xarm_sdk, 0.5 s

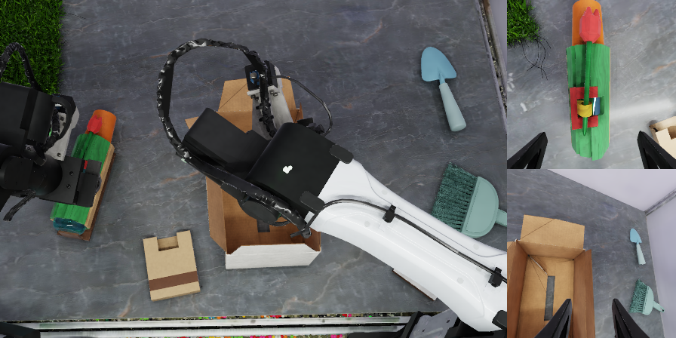R 282 -92 246, 68 -27 -68, 4 -92 40, 43. L 265 244 121, 29 -6 -96, -20 -98 1, 91. Camera 0 -2 850, 36 -6 -93, -2 -100 5
right.set_servo_cartesian([282.0, -91.9, 245.7, 149.7, -37.5, 22.1])
right.set_gripper_position(395)
left.set_servo_cartesian([265.2, 243.6, 120.6, 179.7, -17.2, -11.4])
left.set_gripper_position(829)

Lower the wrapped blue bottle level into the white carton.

right.set_servo_cartesian([316.8, -158.9, 243.8, 158.7, -34.5, 18.3])
right.set_gripper_position(452)
left.set_servo_cartesian([265.5, 243.5, 120.7, 179.7, -17.4, -11.5])
left.set_gripper_position(832)
